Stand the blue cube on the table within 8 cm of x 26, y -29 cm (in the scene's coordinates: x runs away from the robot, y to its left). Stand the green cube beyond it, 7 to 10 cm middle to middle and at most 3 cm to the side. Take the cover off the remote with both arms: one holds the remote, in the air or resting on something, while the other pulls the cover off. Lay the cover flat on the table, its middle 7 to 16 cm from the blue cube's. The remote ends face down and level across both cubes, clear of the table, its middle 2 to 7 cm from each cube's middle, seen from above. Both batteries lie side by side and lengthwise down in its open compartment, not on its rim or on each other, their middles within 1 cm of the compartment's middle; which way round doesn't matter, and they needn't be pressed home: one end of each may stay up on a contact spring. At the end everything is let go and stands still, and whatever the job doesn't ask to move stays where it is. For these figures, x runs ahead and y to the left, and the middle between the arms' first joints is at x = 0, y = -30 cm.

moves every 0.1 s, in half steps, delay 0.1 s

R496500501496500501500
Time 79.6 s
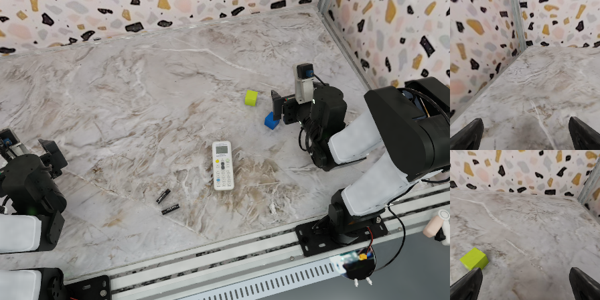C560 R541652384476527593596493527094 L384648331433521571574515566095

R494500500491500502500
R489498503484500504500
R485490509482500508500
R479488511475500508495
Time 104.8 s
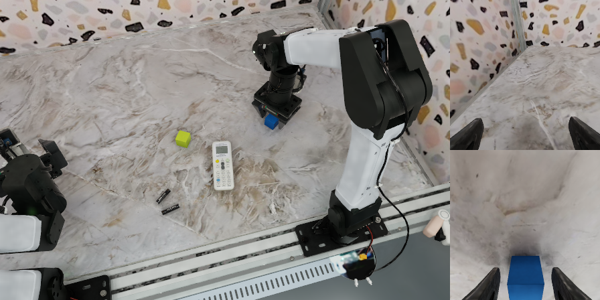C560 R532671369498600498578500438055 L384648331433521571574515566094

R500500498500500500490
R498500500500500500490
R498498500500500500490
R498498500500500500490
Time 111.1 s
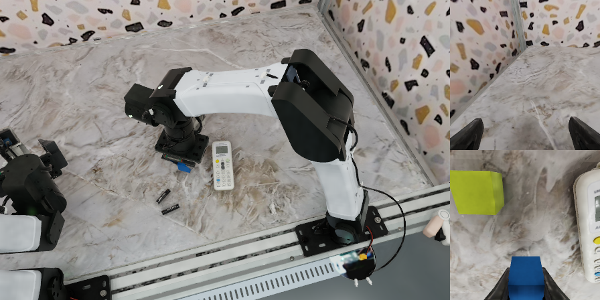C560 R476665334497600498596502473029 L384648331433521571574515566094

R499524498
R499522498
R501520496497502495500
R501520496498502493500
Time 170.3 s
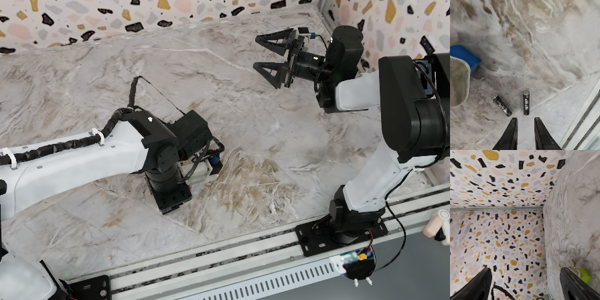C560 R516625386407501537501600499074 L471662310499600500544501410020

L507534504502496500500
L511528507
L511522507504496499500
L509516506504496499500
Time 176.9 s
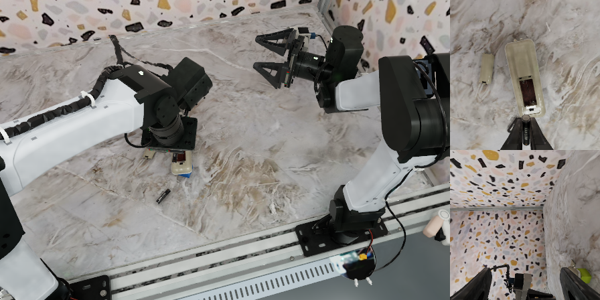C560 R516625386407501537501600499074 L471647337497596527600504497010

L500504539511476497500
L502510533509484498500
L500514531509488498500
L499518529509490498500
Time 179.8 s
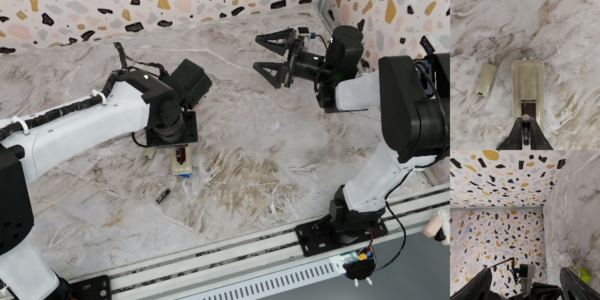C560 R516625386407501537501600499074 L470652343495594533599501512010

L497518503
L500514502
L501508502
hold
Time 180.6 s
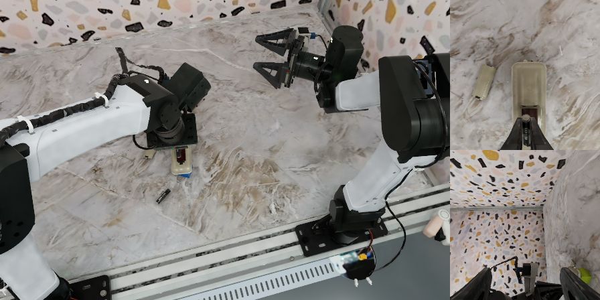C560 R516625386407501537501600499074 L470654343495594533599500513010

L500504498
L500506498
L501510496
L501514494
L502510492
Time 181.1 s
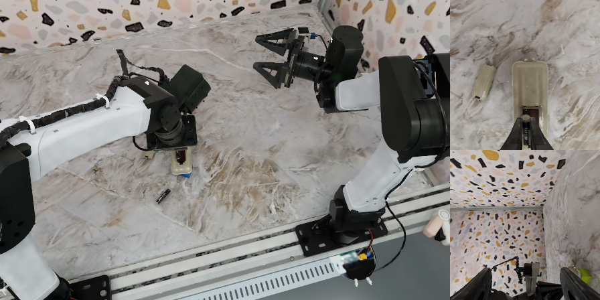C560 R516625386407501537501600499074 L470656343495594533599501512010

L504506491
L506500491
L506496491
L504494493
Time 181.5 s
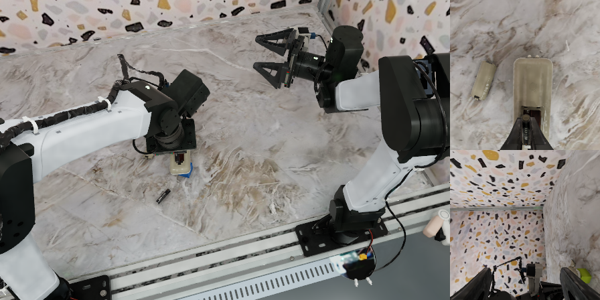C560 R516625386407501537501600499074 L469658342494594532599502512010

L505492495
L505490495
L505490495
L505490495
L505490495
L505490495
L505490495
L505490495
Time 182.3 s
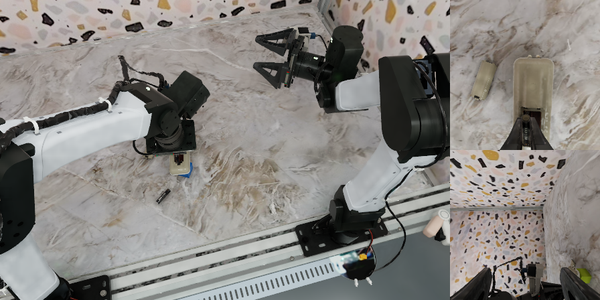C560 R516625386407501537501600499074 L469658342494594532599502512010

L505490497
L505490497
L503490497
L502490499
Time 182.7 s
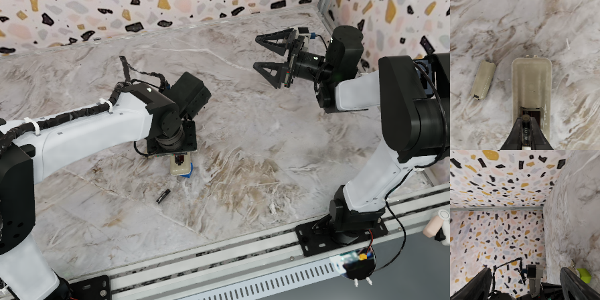C560 R516625386407501537501600499074 L469658341494594533599502512010

L502490499
L502490499
L502490499
L502490499
L502490499
L502492499
L500496498
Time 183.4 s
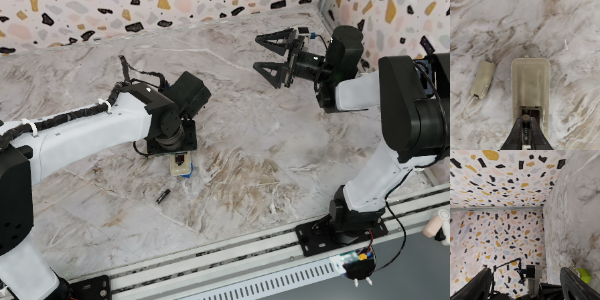C560 R516625386407501537501600499074 L469657341494594533599501512010

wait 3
L500504498
L500506498
L500506498
L500506498
L500504498500500500514
L500504498500500500511
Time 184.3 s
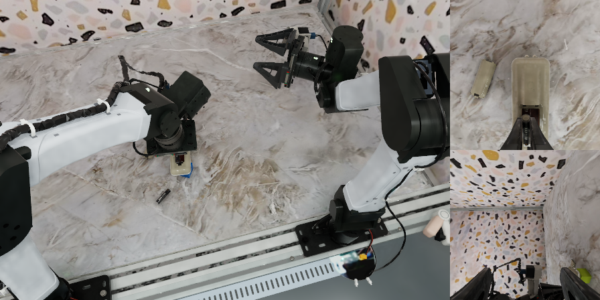C560 R516625386407501537501600499074 L469657341495594533599501512011

L502504499500500500507
hold
hold
hold
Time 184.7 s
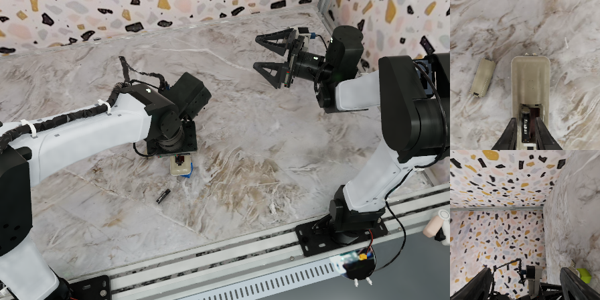C560 R516625386407501537501600499074 L469657341494594533599501512021

L500484500
L500464500
L498440493498512500500
L498418491499524498500
L492432475499538498500
L486456459498548500500
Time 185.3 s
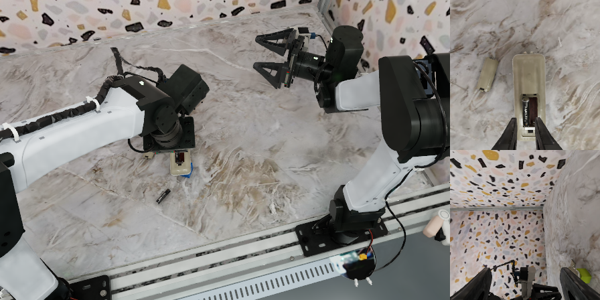C560 R516625386407501537501600499074 L470650339497594533600500507021

L477490443495554503500
L471518435493556504500
L473532435497558503505
L478532439500558500505
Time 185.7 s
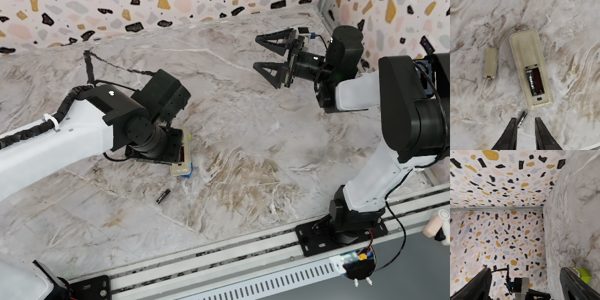C560 R516625386407501537501600499074 L465648329504595531599501484022

L485530447505560497506
L491526454508558494500
L500516477508544494500
L503518486510538494500
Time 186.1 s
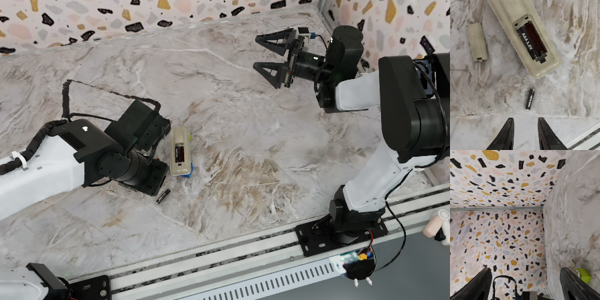C560 R516625386407501537501600499074 L460653318512595527591500459027

L506518493510532494500
L501526488507530496500
L501520490507526496500
L505514497507522496500
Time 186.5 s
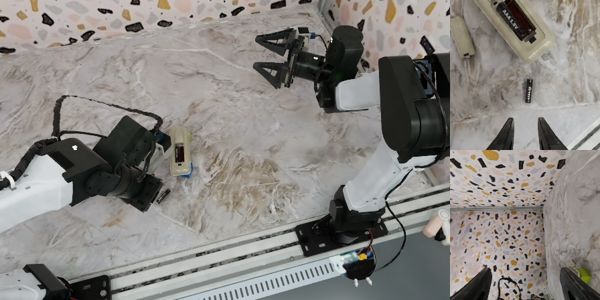C560 R516625386407501537501600499074 L459657313516595527584501446027

L507508504507516496500
L508508508505512495500
L509512513505508495500
L507516512503506497500
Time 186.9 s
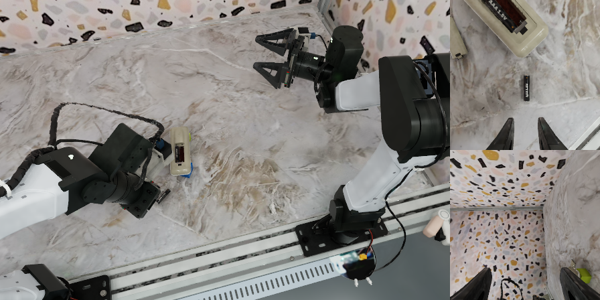C560 R516625386407501537501600499074 L458659312519594527581501441027

L507518512503504497500
L507516512503504497500
L507514512
L507510512
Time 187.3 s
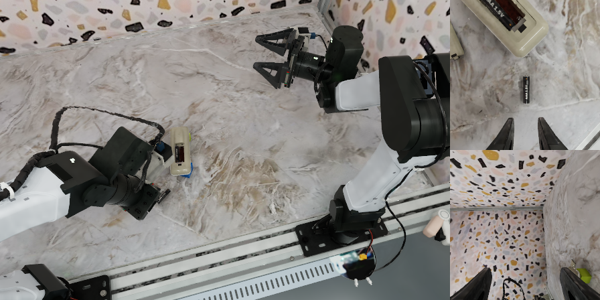C560 R516625386407501537501600499074 L458660312520594528580501440027

L507508512
L506508510
L504510509
L504508507
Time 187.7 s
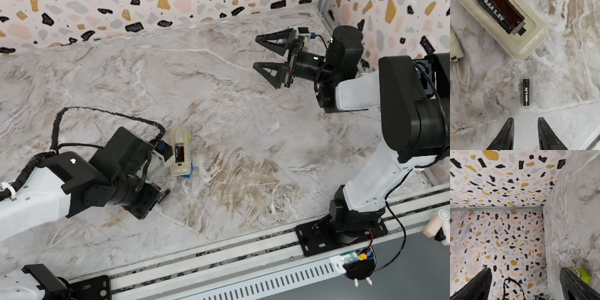C560 R516625386407501537501600499074 L459661313521594529580501440027

L503506505
L503506505
L503506505
L503506505
L503506505
L503506505
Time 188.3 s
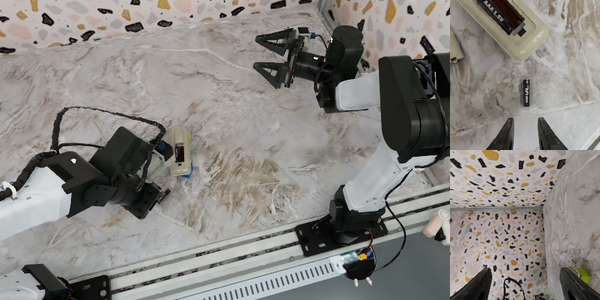C560 R516625386407501537501600499074 L459661313521594529580501440027

L503506505
L501502502
hold
hold
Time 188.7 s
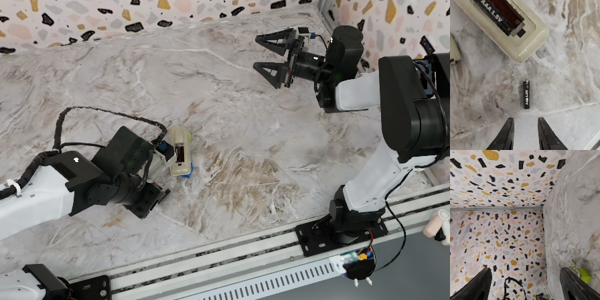C560 R516625386407501537501600499074 L459662313521594528579501439027

hold
L501512502
L503524503
L504536501
L504536501
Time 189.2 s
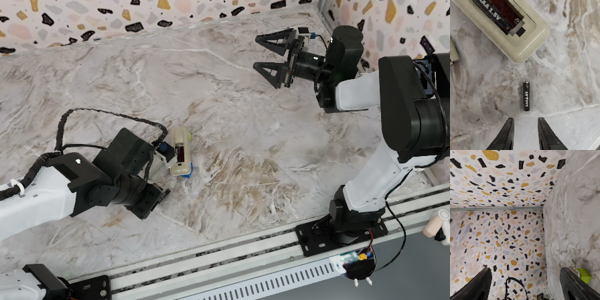C560 R516625386407501537501600499074 L459664313521594528579500439027

L505528503
L507520506
L507514506504502499500
L507514506
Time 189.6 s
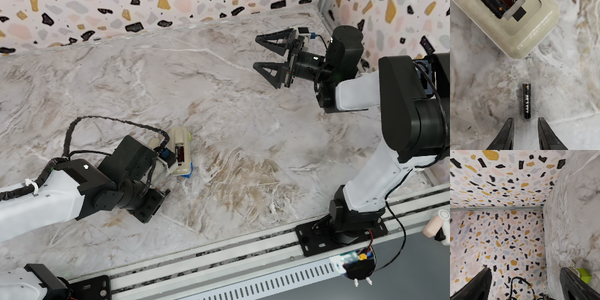C560 R516625386407501537501600499074 L459669313520594527579500439027

L505516503
L503518503
L501516502
L501508502
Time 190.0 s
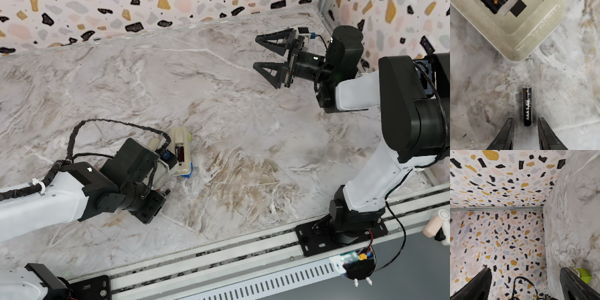C560 R516625386407501537501600499074 L459671313521594528579501439027

L503504503
hold
hold
hold
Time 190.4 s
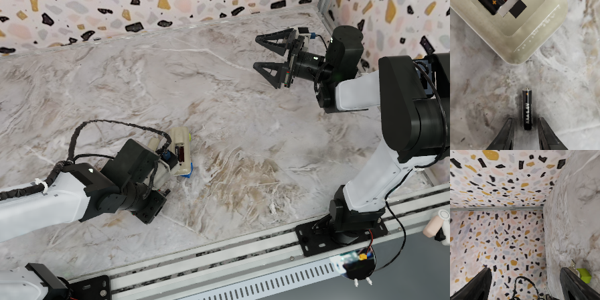C560 R516625386407501537501600499074 L460672314521593529579501439027

hold
L498502500500500502495
L498502500500500500495
L500500498500500500490
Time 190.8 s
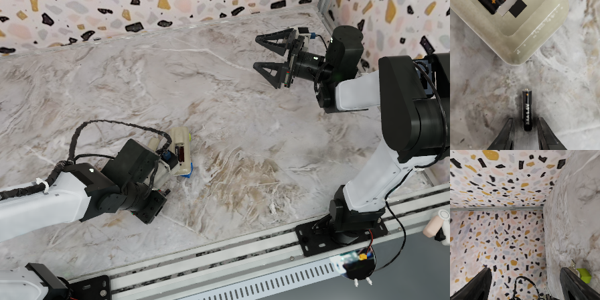C560 R516625386407501537501600499074 L460672314521594528579501439025

L499500498500500500490
L500500500500500500490
L500500500500500500492
L500500500500500500494
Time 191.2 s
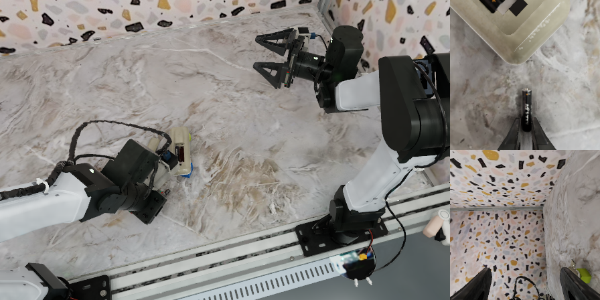C560 R516625386407501537501600499074 L459672314521594529579501439012

L500500500500500500495
L500500500500500500495
L500500500500500500495
L500480500500500500505
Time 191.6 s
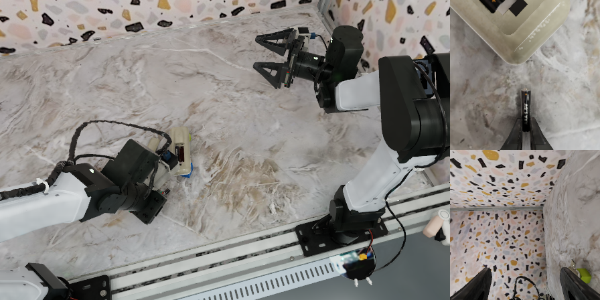C560 R516625386407501537501600499074 L459672314521594529579501439009

L500460500
L500424498
L501390502
L501380502
